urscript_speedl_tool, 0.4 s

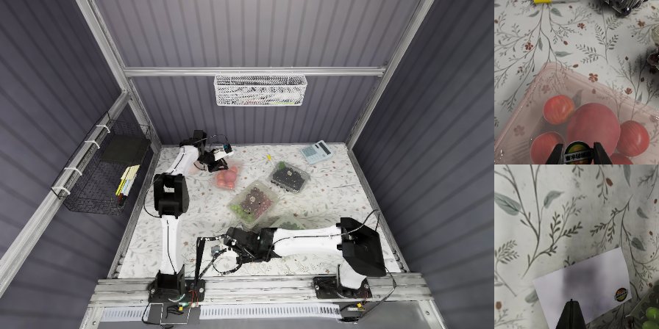R -50 810 249, -43 86 27, -10 -34 94, 0. L -111 771 626, 65 73 20, 26 3 -96, 23. Camera 879, 0 77 64, 100 0 0

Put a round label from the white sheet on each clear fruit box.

speedl(in_tool([0.001, 0.001, 0.001, 0.00, 0.00, 0.00]), a=5) # right
rq_move(255) # right
speedl(in_tool([-0.004, -0.002, 0.005, 0.01, 0.01, 0.00]), a=5) # left
rq_move(226) # left
